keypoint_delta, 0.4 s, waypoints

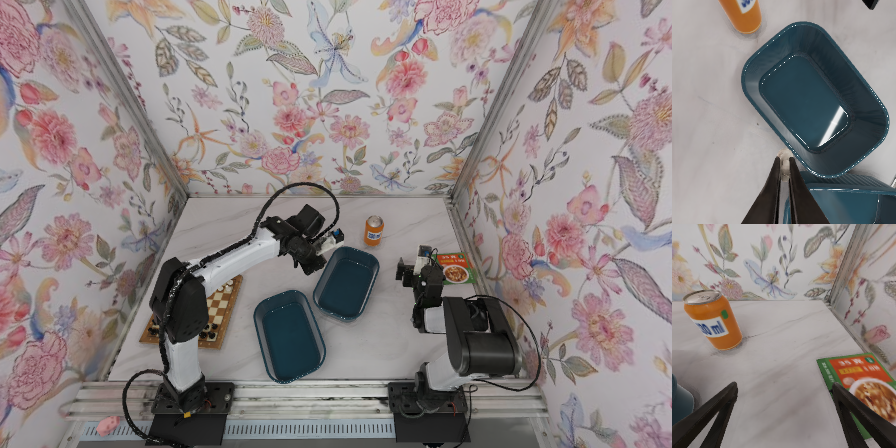R 267 793 490, 10 34 94, 100 -4 -9, 95. L -43 747 451, 37 91 18, 46 -1 -89, 10. Camera 882, 1 77 63, 100 -1 0

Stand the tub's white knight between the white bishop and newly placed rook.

R500500500500499500500500500 L348502485477495560463494536
